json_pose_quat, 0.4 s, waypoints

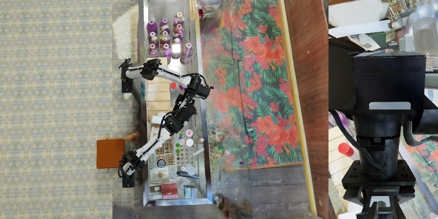R 359 49 259, 28 53 -80, 89 -45 1, 18. L 346 41 162, -34 -68 -65, 90 -44 -1, 59. Camera 231 -161 1454, 1 16 -99, 100 -4 0
{"right": {"position": [0.359, 0.049, 0.259], "rotation": [0.162, -0.805, -0.501, -0.273], "gripper": 0.018}, "left": {"position": [0.346, 0.041, 0.162], "rotation": [0.218, 0.769, 0.484, -0.356], "gripper": 0.059}}

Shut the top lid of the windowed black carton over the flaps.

{"right": {"position": [0.357, 0.055, 0.251], "rotation": [0.174, -0.805, -0.500, -0.269], "gripper": 0.016}, "left": {"position": [0.346, 0.040, 0.162], "rotation": [0.222, 0.769, 0.484, -0.354], "gripper": 0.057}}
